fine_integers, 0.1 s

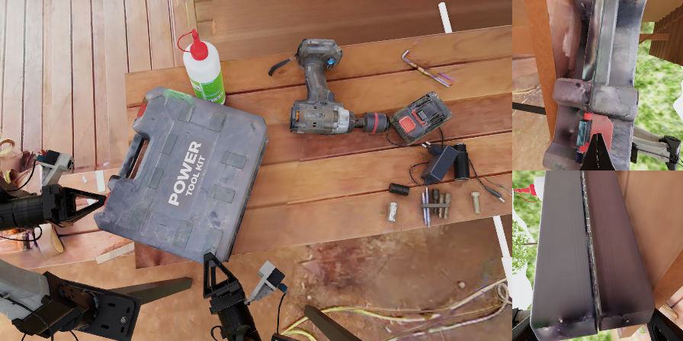R 141 80 45, 79 61 -11, -12 -4 -99, 92. L 209 328 60, 41 -88 -24, 10 -22 97, 0. Camera 157 -1 769, 25 5 -97, 22 -98 0
14106,7968,4538,-15333,7963,-6509,9220,20899,32843,5977,17833,3892,3135,0

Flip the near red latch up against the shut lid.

14001,7788,3960,-15584,7919,-6602,8694,20727,32372,6000,17836,3775,2958,0
